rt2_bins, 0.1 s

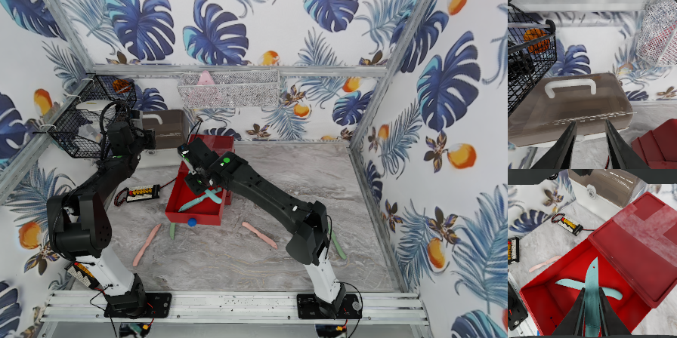R 323 125 261, 44 48 -76, 73 -68 -1, 18. L 556 349 265, 96 -1 -29, -2 -100 -1, 41. Camera -120 -64 872, 63 0 -78, 0 -100 0

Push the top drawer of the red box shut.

0 128 132 127 128 128 128 255 132 128 128 128 128 129 140
